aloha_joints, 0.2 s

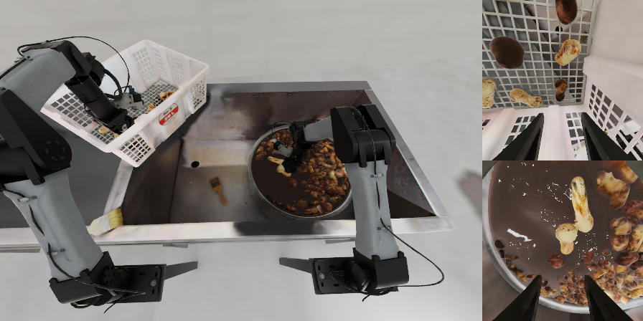R joints 6 155 92 -30 -1 -41, 414 -259 -186, -3 0 -100, 73 -68 -3, 63. L joints 11 137 125 -85 3 44, 432 375 78, -10 -7 -99, -54 -84 11, 54. Camera 59 -2 564, 47 -3 -88, -3 -100 1
[0.192, 2.393, 2.187, -1.478, 0.047, 0.764, 0.58, 0.098, 2.699, 1.608, -0.517, -0.009, -0.722, 0.69]

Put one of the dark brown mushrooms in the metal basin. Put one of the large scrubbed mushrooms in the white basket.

[0.190, 2.397, 2.195, -1.477, 0.047, 0.763, 0.57, 0.113, 2.757, 1.670, -0.496, 0.002, -0.751, 0.68]
